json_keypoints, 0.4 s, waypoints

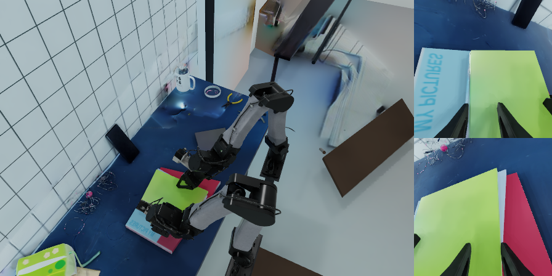R 308 52 53, 68 21 -70, -6 -94 -34, 41. L 326 205 53, 65 -40 -64, -15 -90 40, 40. Camera -33 633 1050, 25 -62 -74, -93 -37 0
{"right": {"points": [226.2, 26.5, 136.9, 310.0, 80.2, 63.5, 306.3, 23.5, 42.7]}, "left": {"points": [247.8, 252.6, 130.1, 321.4, 177.5, 64.9, 330.7, 231.8, 40.7]}}

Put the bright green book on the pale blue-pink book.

{"right": {"points": [220.3, 24.4, 143.9, 306.2, 87.0, 74.0, 300.7, 7.2, 46.9]}, "left": {"points": [242.6, 252.6, 137.6, 313.1, 166.6, 75.6, 325.5, 243.7, 41.3]}}
